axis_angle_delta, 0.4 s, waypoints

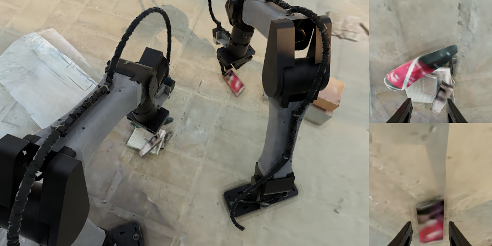R 394 -283 34, -4 3 -100, 18 -98 -4, 47. L 262 18 79, 2 -3 -100, -76 -66 0, 45. Camera -2 15 697, 36 -13 -92, -31 -95 2

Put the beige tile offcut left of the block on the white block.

right position: 0.4 -0.6 2.3; rotation: -0.62 -0.79 0.00 2.6; gripper: 4.7
left position: -0.6 0.4 -0.5; rotation: 0.64 0.74 -0.22 2.3; gripper: 4.4
